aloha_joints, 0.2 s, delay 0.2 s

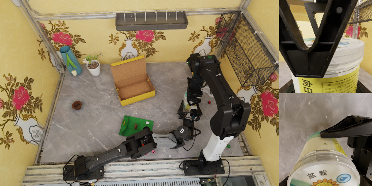R joints 7 103 103 -92 0 111, 315 -263 200, -4 -1 -100, -97 23 4, 87. L joints -75 167 123 74 -59 28, 307 -268 141, 95 -20 25, -20 -98 -1, 72. Camera -122 11 919, 55 0 -84, -3 -100 -2
[-1.310, 2.913, 2.151, 1.293, -1.035, 0.482, 0.81, 0.125, 1.805, 1.805, -1.604, -0.004, 1.937, 0.99]

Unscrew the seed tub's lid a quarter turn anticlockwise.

[-1.309, 2.914, 2.156, 1.282, -1.038, 0.488, 0.36, 0.127, 1.806, 1.808, -1.589, 0.000, 1.939, 0.97]
